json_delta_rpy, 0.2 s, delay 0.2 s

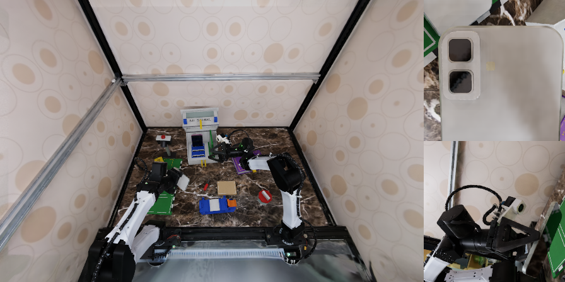R 350 56 214, -14 99 7, 21 10 -97, 92. L 252 232 118, 54 -33 -78, 66 -41 63, 71. Camera -130 60 887, 64 -1 -76, -1 -100 0

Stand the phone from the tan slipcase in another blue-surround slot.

{"right": {"position": {"x": 3.7, "y": 0.2, "z": -2.1}, "rotation": {"roll": 0.0, "pitch": 0.5, "yaw": -0.4}}, "left": {"position": {"x": 2.0, "y": -13.1, "z": 11.3}, "rotation": {"roll": -3.0, "pitch": -4.4, "yaw": -4.2}, "grip": 0.63}}
